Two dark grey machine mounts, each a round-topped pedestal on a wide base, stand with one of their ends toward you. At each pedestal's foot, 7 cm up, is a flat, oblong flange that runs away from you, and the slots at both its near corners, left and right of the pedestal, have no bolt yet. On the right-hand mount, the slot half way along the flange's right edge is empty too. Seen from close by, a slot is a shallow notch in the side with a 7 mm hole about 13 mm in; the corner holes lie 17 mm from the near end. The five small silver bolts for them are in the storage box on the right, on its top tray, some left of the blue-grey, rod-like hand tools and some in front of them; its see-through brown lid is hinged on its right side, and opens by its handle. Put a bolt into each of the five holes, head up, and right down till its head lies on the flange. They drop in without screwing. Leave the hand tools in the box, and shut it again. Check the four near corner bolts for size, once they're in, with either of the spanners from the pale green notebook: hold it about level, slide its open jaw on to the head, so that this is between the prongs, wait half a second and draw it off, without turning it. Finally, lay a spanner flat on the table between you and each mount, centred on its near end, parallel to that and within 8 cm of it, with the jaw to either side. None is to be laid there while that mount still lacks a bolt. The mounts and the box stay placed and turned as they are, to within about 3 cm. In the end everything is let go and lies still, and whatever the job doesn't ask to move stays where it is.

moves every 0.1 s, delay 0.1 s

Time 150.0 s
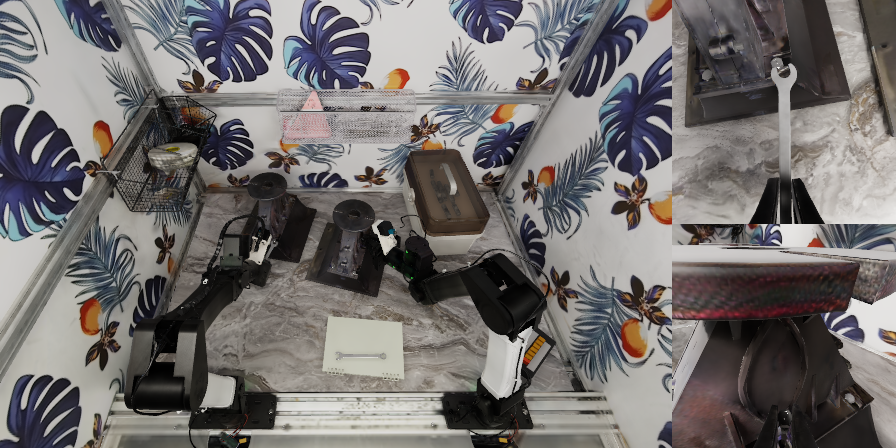C551 R517695395431516570571499571010 L442705378512577562594512468008

R498518500496500499491 L500501508
R498516500497500499491 L500501507500500500493
R499514500 L500500507
R499513499 L500500506
R499511499 L500500506
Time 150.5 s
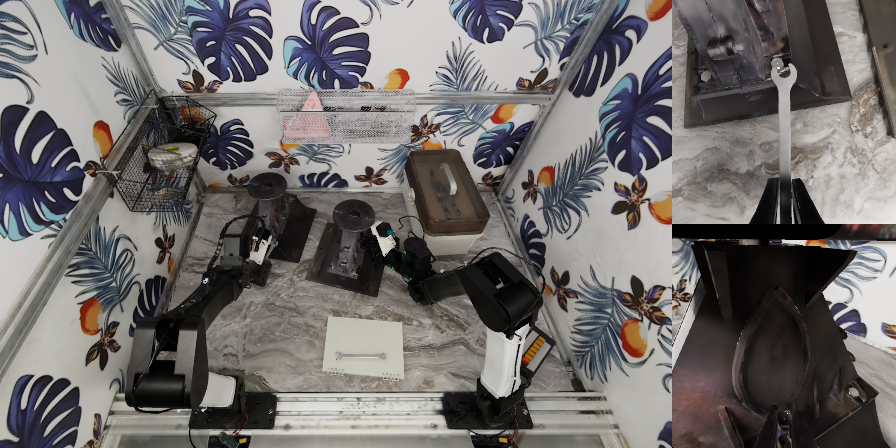C551 R517697395431518570571499571010 L442706378512578562594512467008

R499511499 L500500506
R499511499 L500500506
R499511499 L500500506
R499509499 L500500504
R499504500 L500500503
L500500502
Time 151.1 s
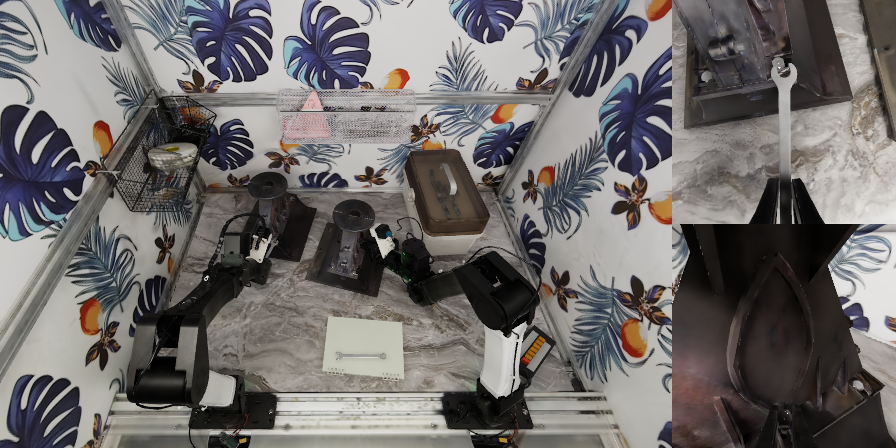C551 R517700395431520569571500571010 L443706379512578562594511467008

hold
hold
hold
hold
hold
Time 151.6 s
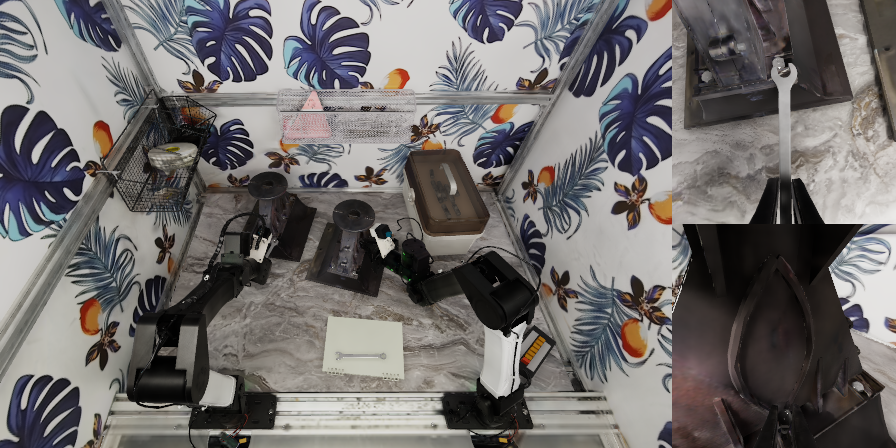C551 R517699395431519570571500571010 L443706380512578562594511467008

L500498501501500500493
L500496502502500500493
L500495503
L500494503503501500493
L500495504503501500493
L500495505504501501493
L500495506504501500493
L500495506504501501493
L501496504503502500493
L501495503503502500493
L501495503503502500493
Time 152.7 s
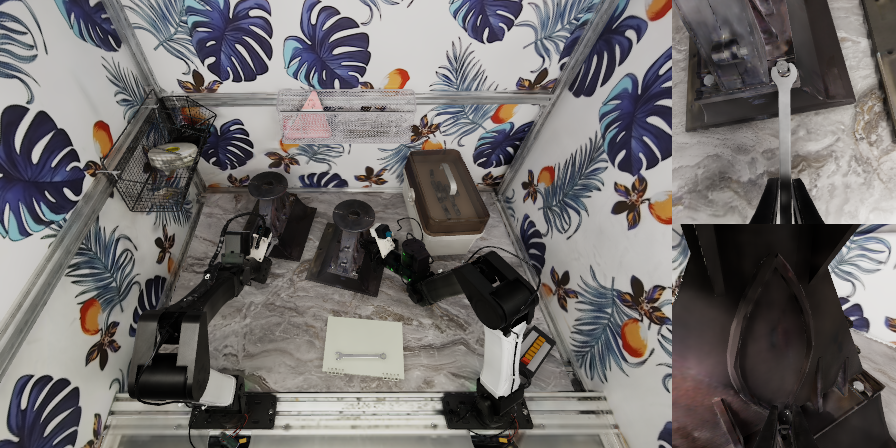C551 R517699395431519570571500571010 L442706381512577563594512468008

L501495503503502500493
R500501500 L501496503
L501498502502501500493
R500502499 L501499502
R499502499 L501500502
L501501502501501500493
R499502499 L501501501
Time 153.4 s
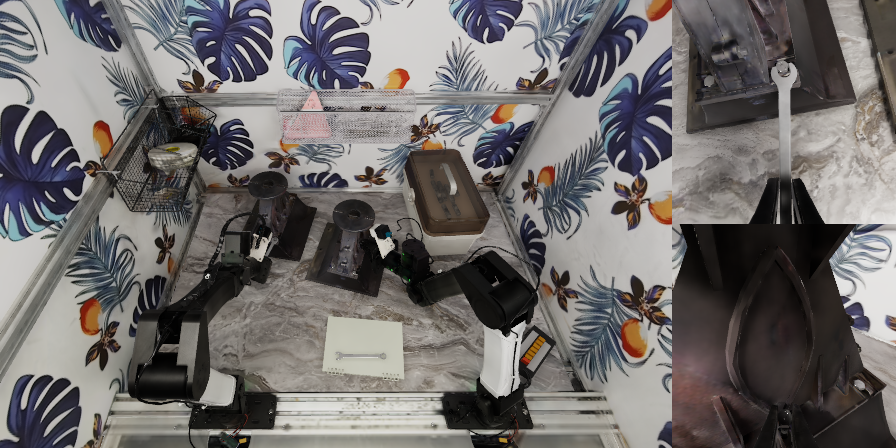C551 R517700395431520569571500571010 L442706381512577563594513467008

hold
hold
hold
hold
hold
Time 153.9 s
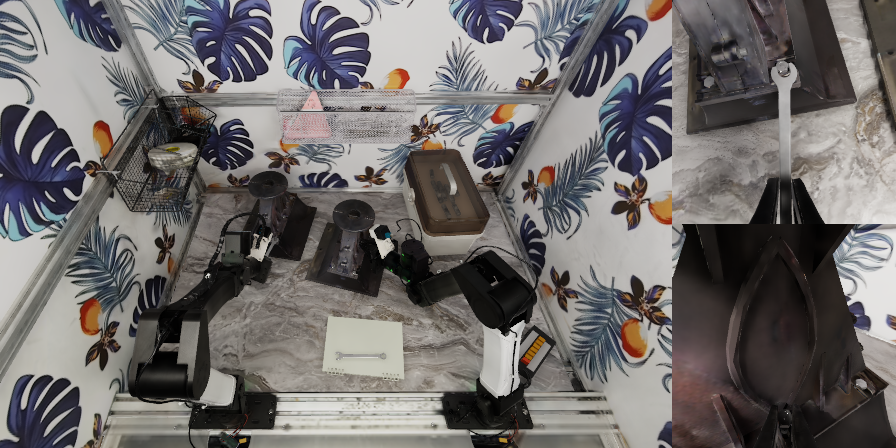C551 R516700395431519570571500571010 L442706381512577563593513467008

hold
hold
hold
hold
R501502500498500500491 L500498499
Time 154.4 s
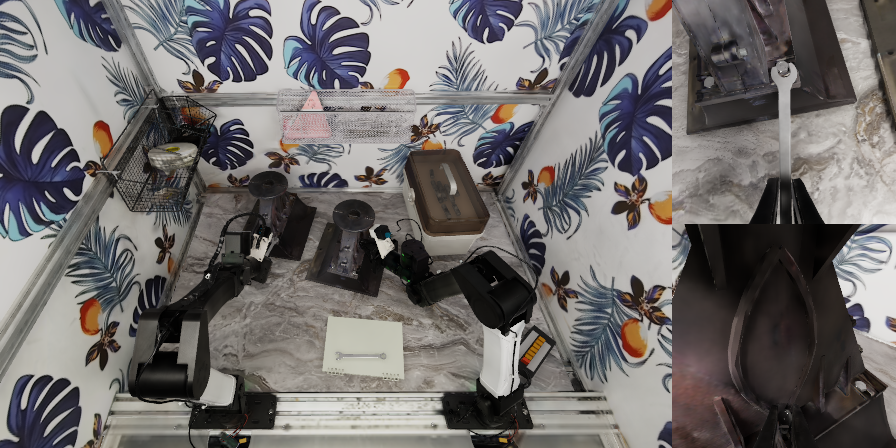C551 R516700395431519570571500571010 L442706381512577563593513467008

R501503499 L501496498
R501505499 L499495494500499500493
R501506499 L497494489499498500493
R501508499498500499491 L490494473497489501493
R501509500 L483494458495480501493
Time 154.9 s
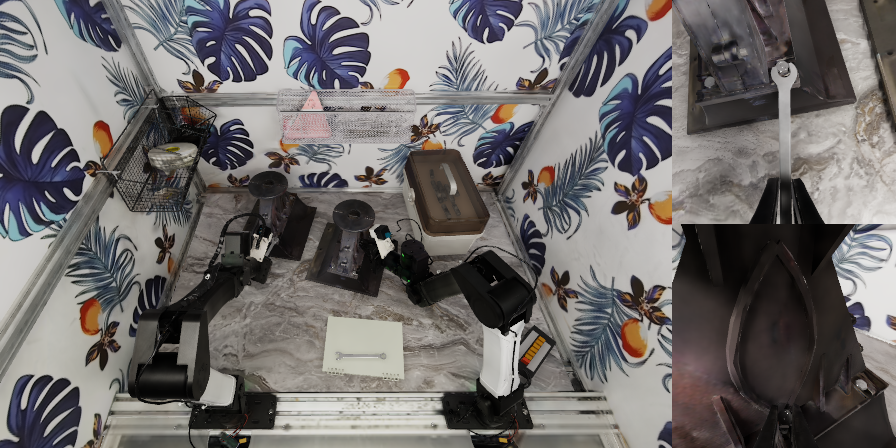C551 R516701395431519570571501570010 L442705380512576564594513467008

R501509499498500499491 L499493456493472500493
R501509499 L518493461492468499493
R501505500 L532496475492473499493
R501503500 L528495486493476500493
L505495501496479501493
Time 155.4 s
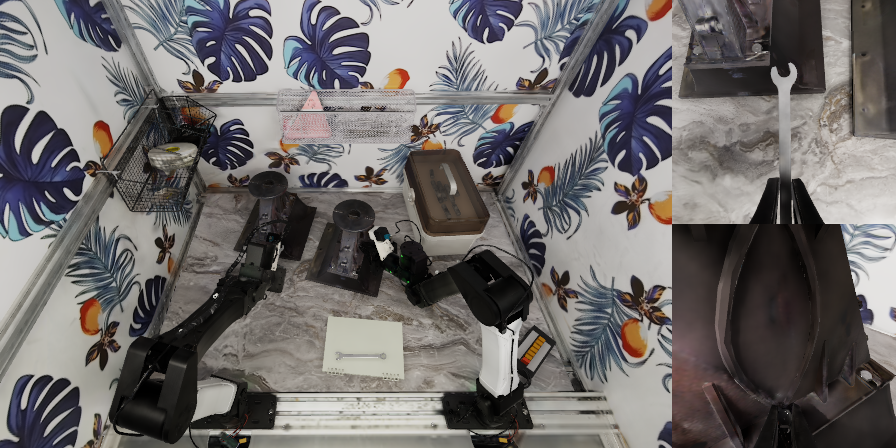C551 R516704395431521569571502570010 L455701371501578563599510486008

L490501508496482503493
L482506505495486504493
L481506504495490504493
L483501501497492504493
L486498498498494504493
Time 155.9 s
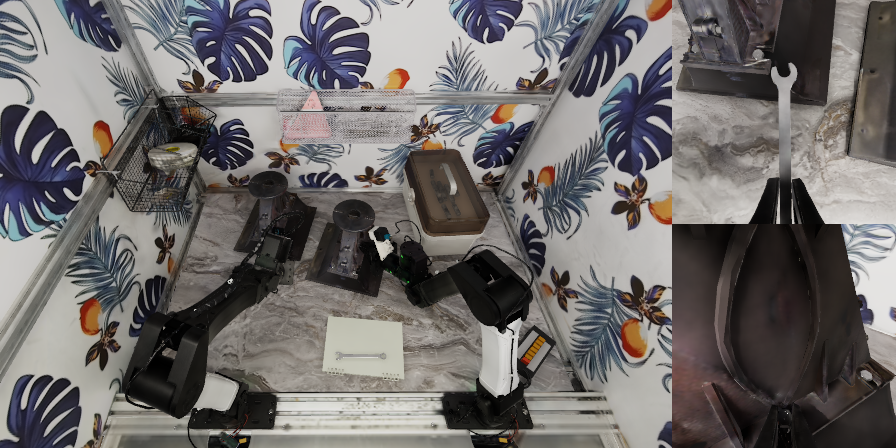C551 R516703395431521569571502570010 L454703375494579561599510497008

L490497497498495503493
L490496497498495503493
L490497497498495503493
L490497497498495503493
L491498496498495503493
L493500495498497503493
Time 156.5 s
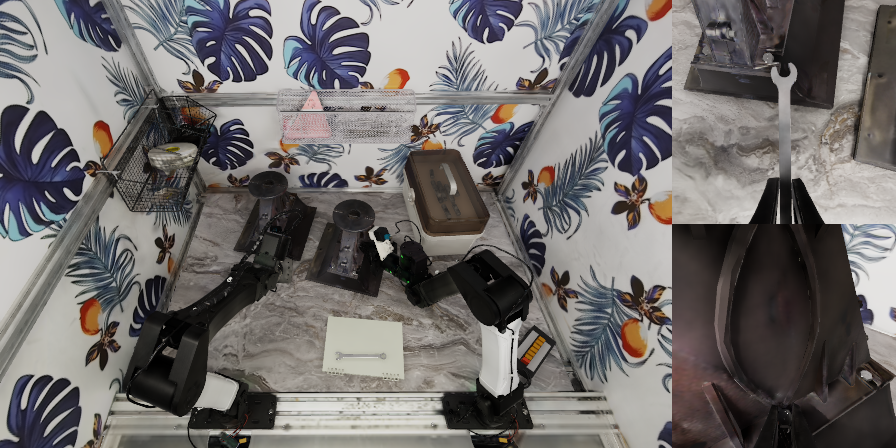C551 R516703395431521569571502570010 L453702375491579560599511500008

L495501495498498502493
L497501497
hold
hold
L501498501
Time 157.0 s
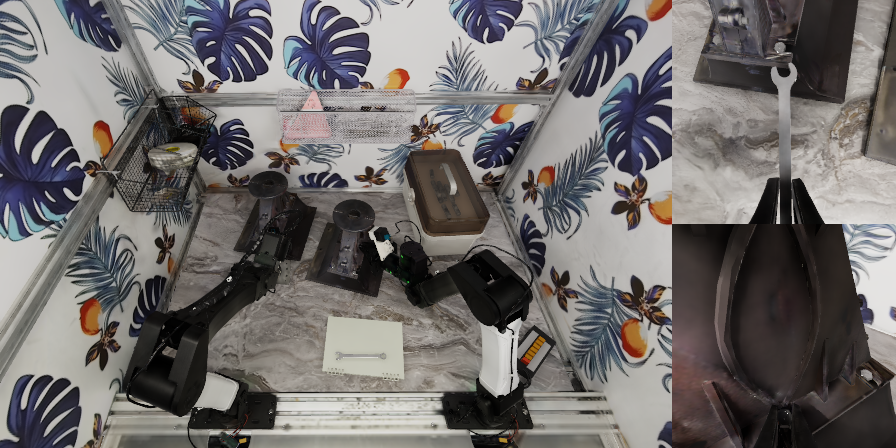C551 R517704395431521569571502570010 L451703374489580558599513501008

L501498501
L501498501
L501498501
L501498501
L501498501
L501498501
hold
R500500500500500500514 L500499498500493500493
R500500500500499500509 L499500494499486500493
R500502499499499499507 L506500493499482500493
R499505498498499499500 L514503491498480501493
R506505489495498495500 L521506492497481502493
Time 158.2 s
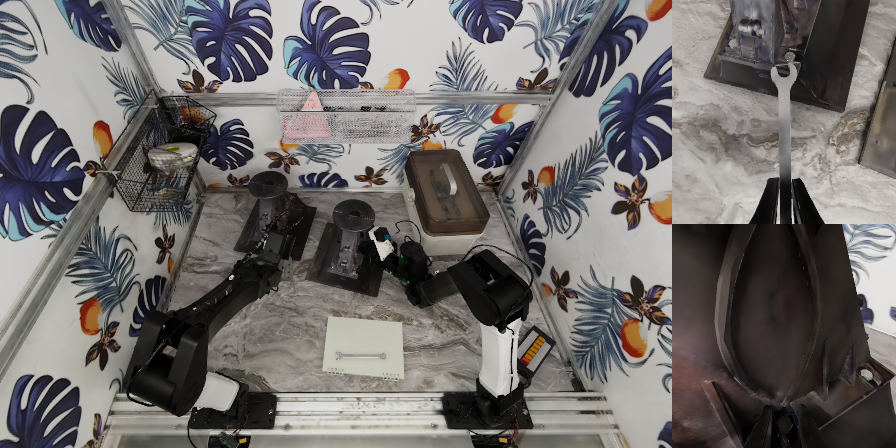C551 R517704395431521569571502570019 L454699374483579559598511515008

R513505480493497492500 L522507493496481502493
R522501460491495485500 L519506497497484502493
R528496444491492480500 L516505501498487502493
R519500433489487472500 L503510504497491503493
R507507429486483467500 L493513507497493504493
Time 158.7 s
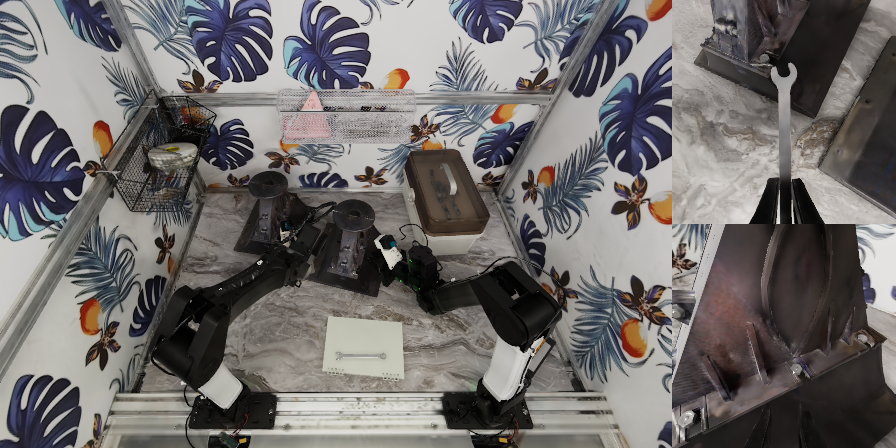C551 R524702381433537564568497573019 L465698377476579556595508530008

R501520426482480461500 L487515506496495505493
R500532420477479457500 L484515505496496505493
R505529423477480456500 L488512503497497504493
R510523424478480455500 L492510500497499504493
R512518424480480456504 L496509499497500504493
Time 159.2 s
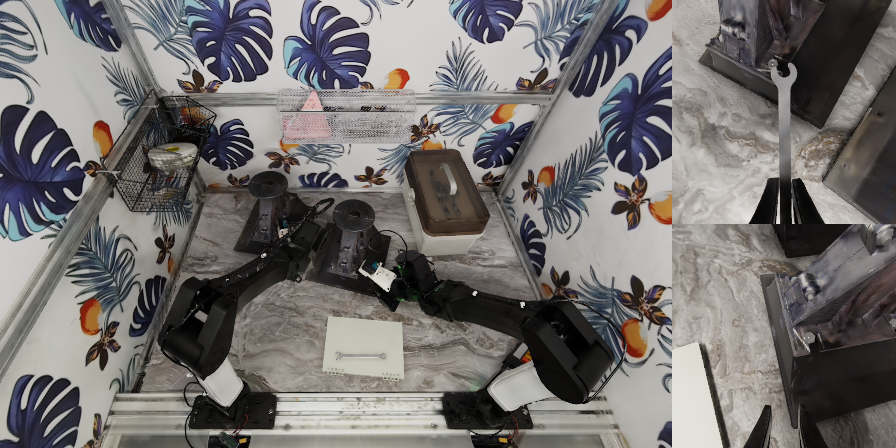C551 R519707355445575536543489589019 L462700379472580554594510534008

R513514424481480456500 L497509499497500504493
R510513428482481459500 L497509499497500504493
R508514433483481461500 L497509499497500504493
R509511443486484467500 L497508498498500503493
R509507453489487472500 L497505498
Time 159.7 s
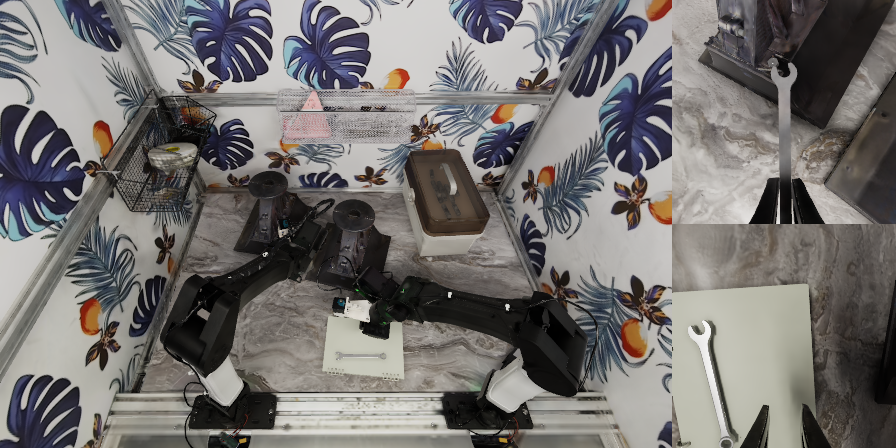C551 R514711331476597509513494599022 L461702379471580552593512534008

R511502465492491479500 L498502498
R510499473494494483500 L498502498
R510497480495496487500 L499502498
R507496484496497490500 L499503498
R507495489497498493500 L499503498
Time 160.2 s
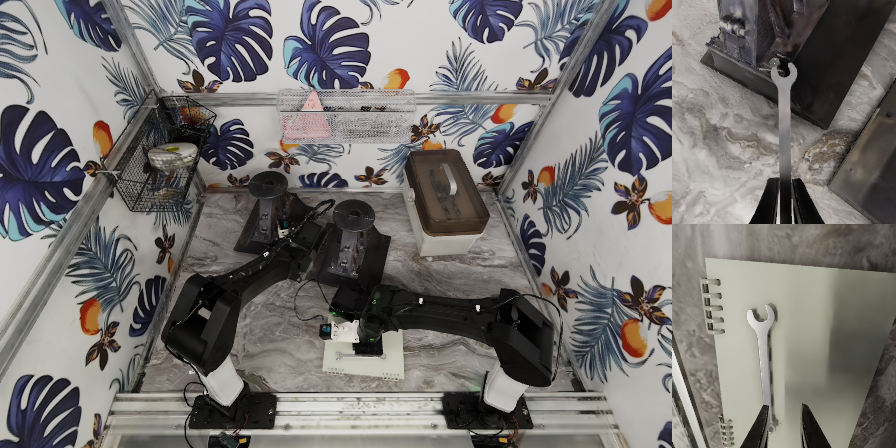C551 R513713322492600502502498600022 L461702379470580553593513534008

R508495492498499494500 L499503498
R509494494498499495500 L500502498
R508494495498500496500
R507494494498499496500
R507494495498499496500
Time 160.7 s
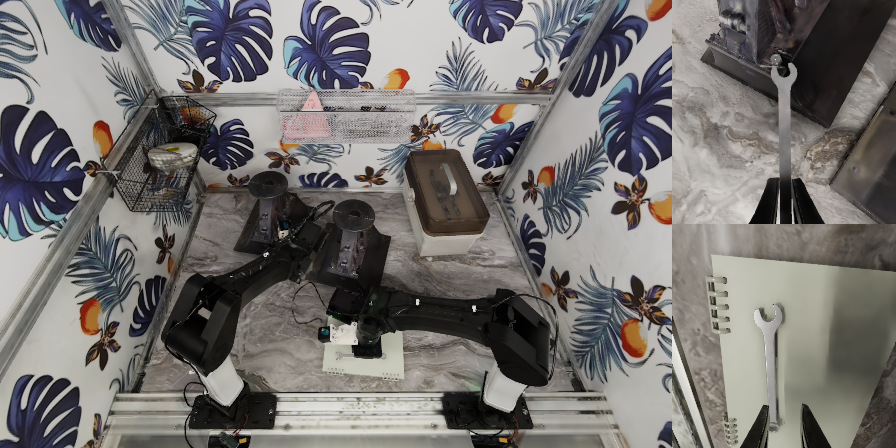C551 R514713321494600502502498600022 L461702379470580552593514534008

R506494495498499496500
R505496496499500497500
R504498497
R503500498
hold
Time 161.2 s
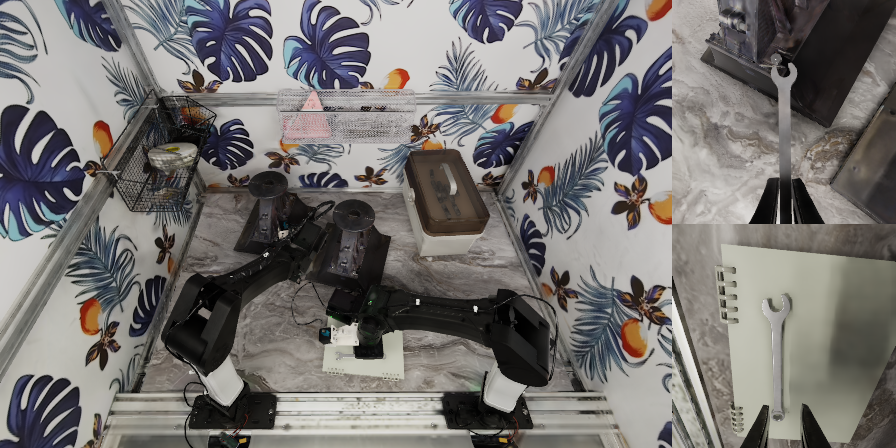C551 R515712320498600500501500600022 L461702379470580552593514534008

hold
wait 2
R495508499500500502500 L499498504501500499493
R490516498501501503500 L498497508502501499493
R492522496 L497497511503501498493
R497527495500500500500 L495497512503501498493
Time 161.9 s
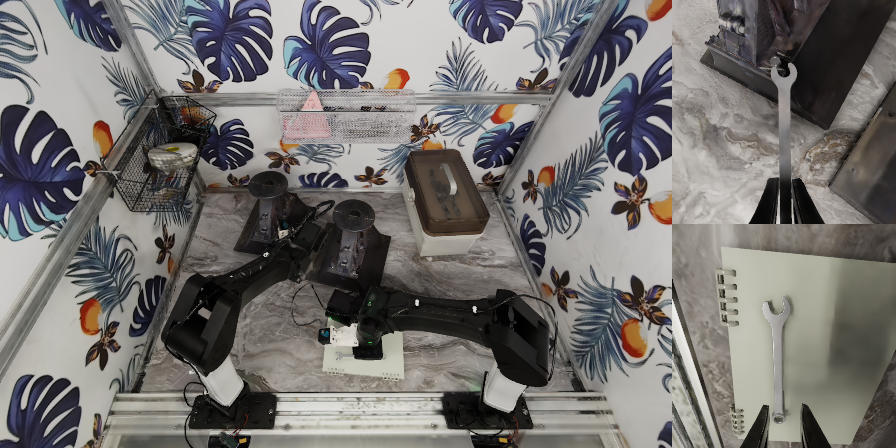C551 R513714319496600501502499600022 L460702380470579553593512534008

R500524497 L494498511502501498493
R500520500 L494498509
R500516500 L497499506
R502515499499500500500 L500500504
R502512499 L502500502
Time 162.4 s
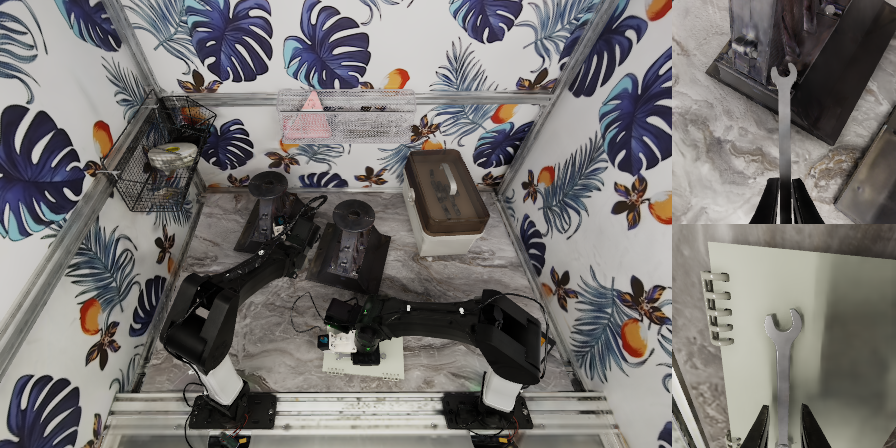C551 R514720318497600501502499600022 L458701383470578555593512535008

R502510499 L503500501
R502508499 L502501501
R503507499 L502501501
R504507498
R504507498
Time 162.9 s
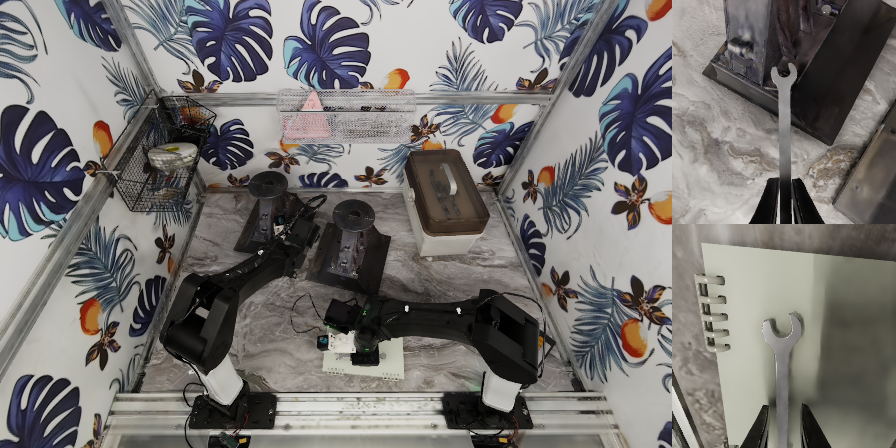C551 R513721318497600501502499600022 L458701383471578555593511534008

R503506499
R501503499
hold
hold
R500500499500500500478 L500500499501498499493
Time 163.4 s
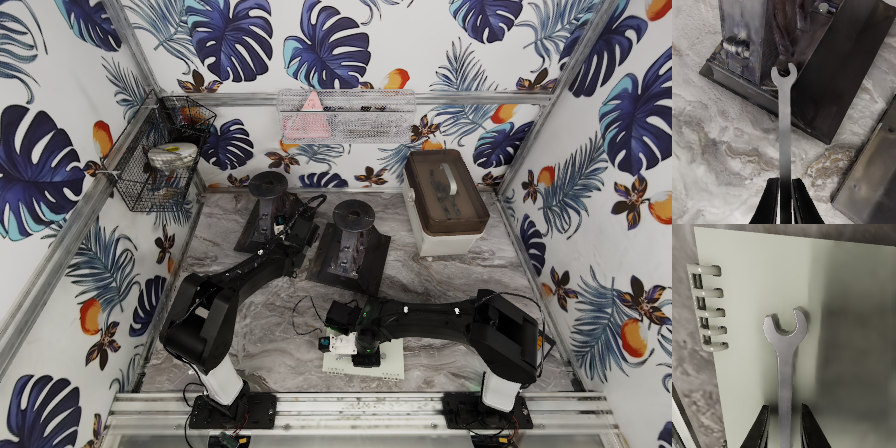C551 R514722318498600500502500600022 L458702383472579555594510533008

R500500499500500500478 L500501499501497498493
R505500497499500497492 L500502499501496497493
R510499497499500495493 L500502499501496497493
R511487496498499495493 L501503500500497498493
R512474496498498495493 L500505500
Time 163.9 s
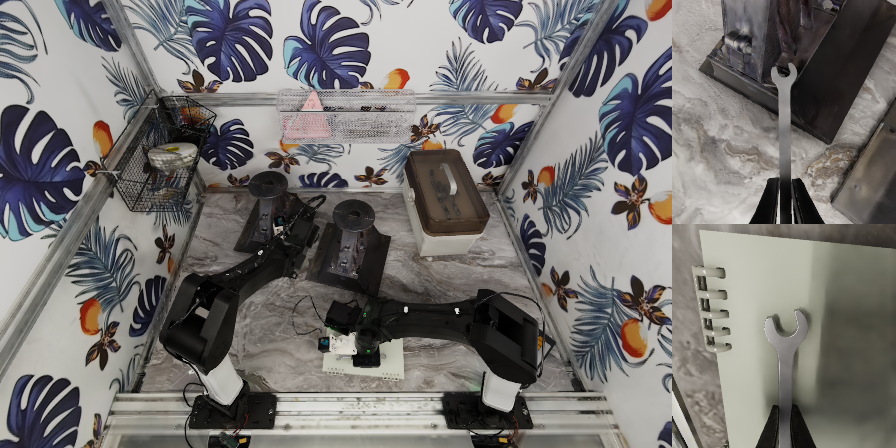C551 R514722317498600499502501600008 L458702383472579554593509535008

R515457506500499497493 L500506500
R515442517502499503493 L500508500498498500493
R531447532503502505493 L500509499
R551460540502505504493 L500510499497498501493
R565476541501507500493 L500508500
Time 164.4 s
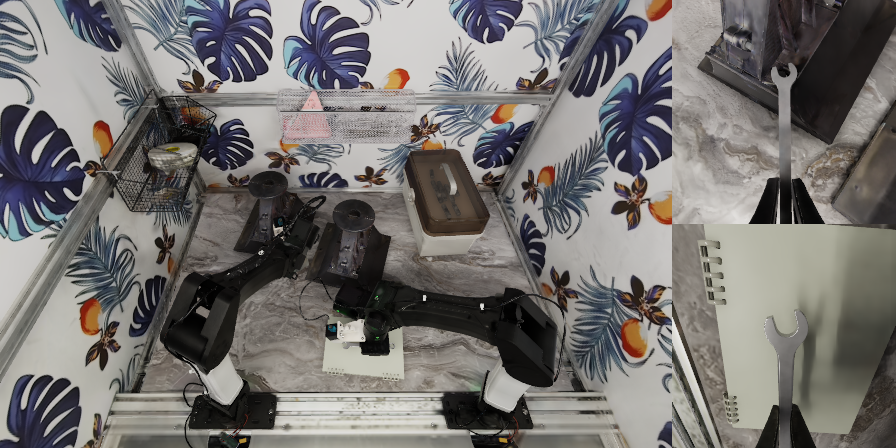C551 R523709326495600501507500600008 L458703383472579554593509535008

R571487537499506498493 L500506500
R566488534499506498493 L500504500
R562487535500506500493 L500503500
R551486528501505501493 L500503500
R543487522501503501493 L500502500
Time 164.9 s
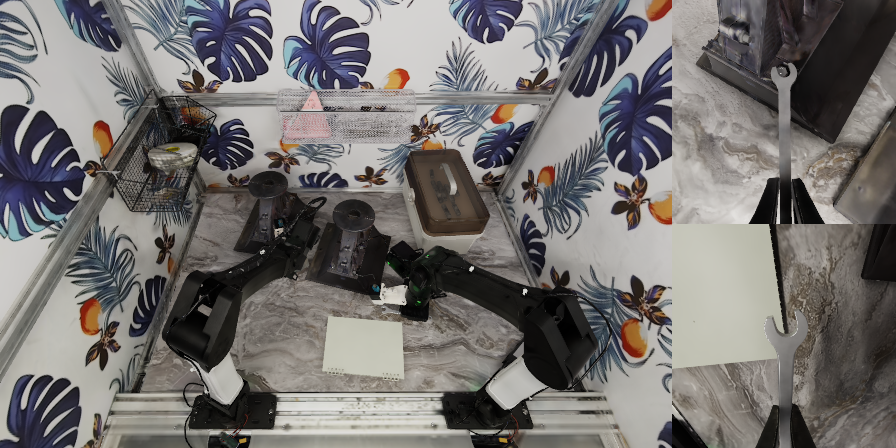C551 R550707344498600500526501597008 L458704382471580553593510536008

R530488514500501501493
R522488509500500501493 L500502499
R513488506 L500502499
R510488506501499501493 L500502499
R504488505 L500502499
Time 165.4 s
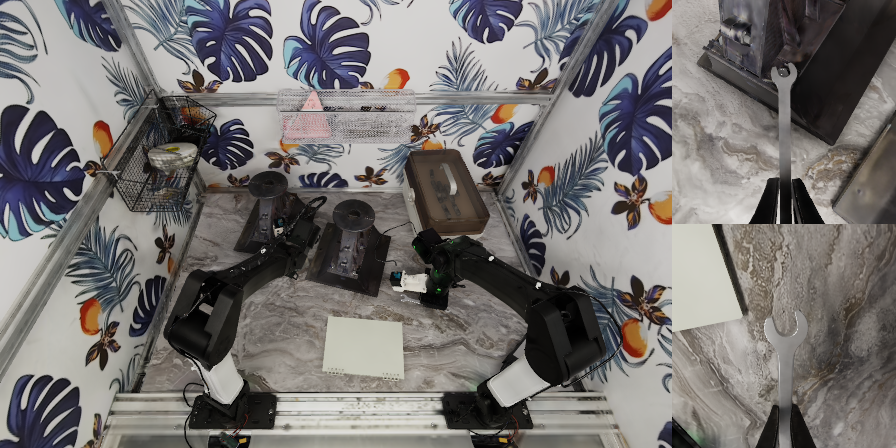C551 R560707348498600499530501595008 L458704383471580553592510537008

R501488504 L501502498
R499488503 L501502498
R499489502 L500502498
R500489502 L499501499
R500491501 L499502499
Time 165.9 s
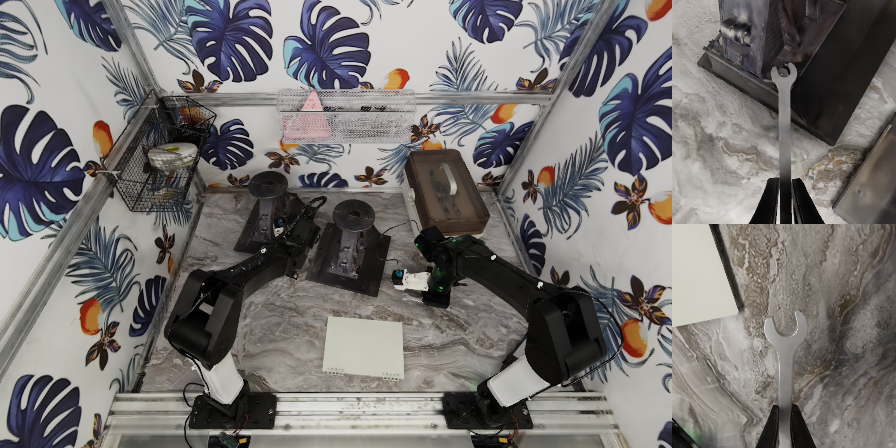C551 R560705349497600500529501596008 L458705383470580552592510537008

R500494500
R500496499
R500497499
R500497500
R500497501
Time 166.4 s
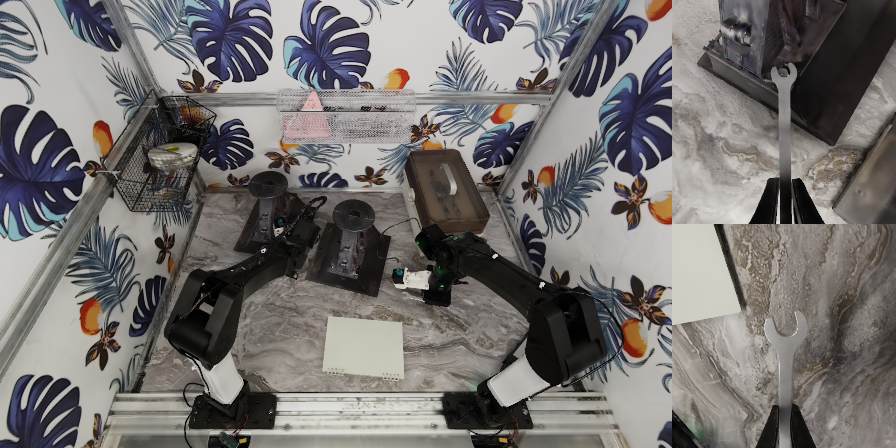C551 R560704349497600500529501596008 L458705383470580552592510537008

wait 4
L500501499500500499493
L500501499500499498493
L500501499501498498493
L501502498501497497493
L501502498501496497493
L500502498501496496493
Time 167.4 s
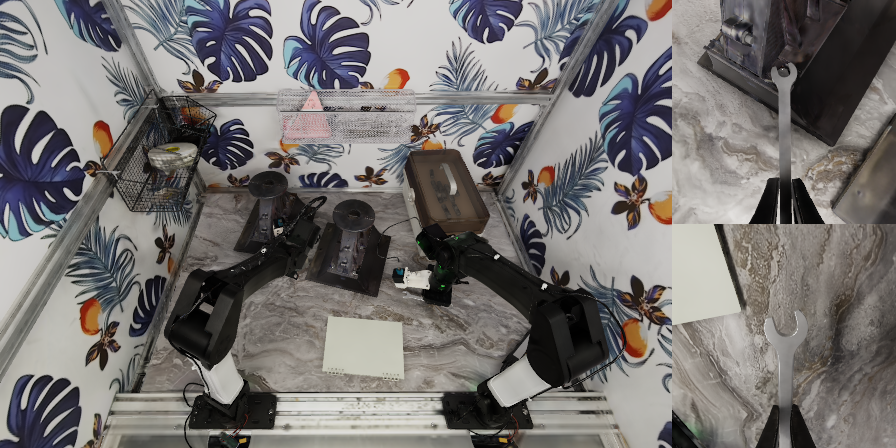C551 R560704349497600500529501596008 L458705383470580553592509539008

L500502498501496497493
L500500499501497497493
L500500499501497498493
L499500499501497498493
hold
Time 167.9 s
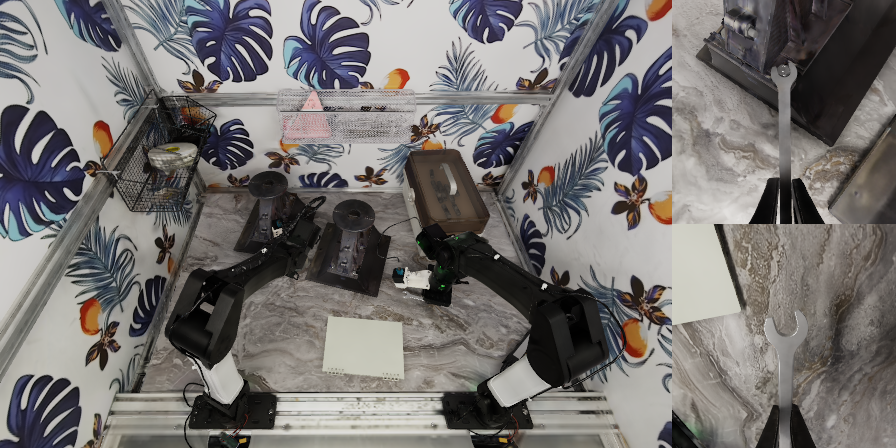C551 R560704349497600500529501596008 L458705383471580552591506542008

hold
L499500499500500500493
hold
L499501499499502502493
L499501499499502502493
L499501499499503502493
L499501499499503502493
L499501499499503502493
L499502498498503502493
L499502498498503502493
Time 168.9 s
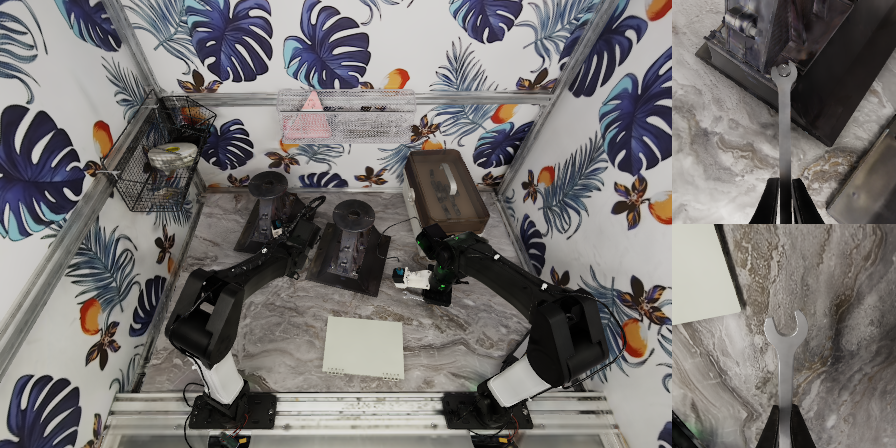C551 R560704349497600500529501596008 L458705383471580552591506542008

L499501499499502502493
hold
hold
hold
hold
